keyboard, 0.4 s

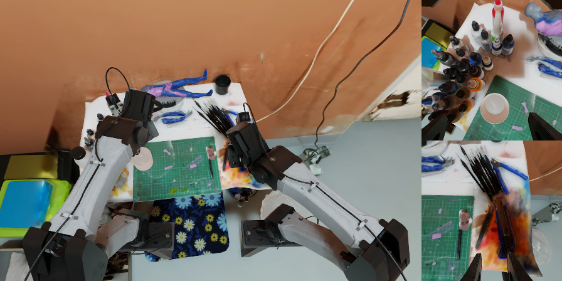R 104 699 350, -10 78 61, 99 0 16, 29. L -226 659 367, -37 81 45, 83 6 56, 92. Camera 847, 2 88 47, 100 -2 0

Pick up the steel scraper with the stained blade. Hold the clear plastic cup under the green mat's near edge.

R> a31 f33 s9 i3 q1 x1 L> d5 f28 s3 i2 q7 j1
